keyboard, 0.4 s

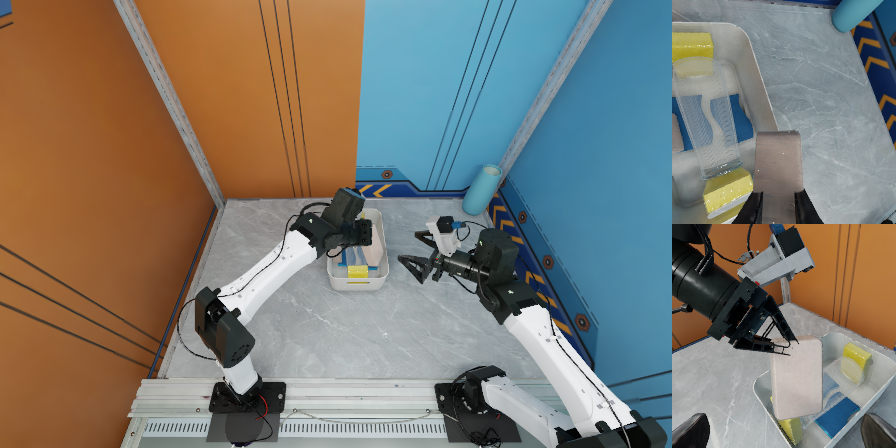R 181 568 393, -80 22 56, 59 11 80, 94. L 77 612 468, 51 70 50, 86 -42 -30, 18. Camera 881, -1 77 64, 100 1 0

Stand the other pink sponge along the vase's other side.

R> d32 r27 s20 k4 e3 l7 L> d8 f10 w34 i4 q8 j4 x3
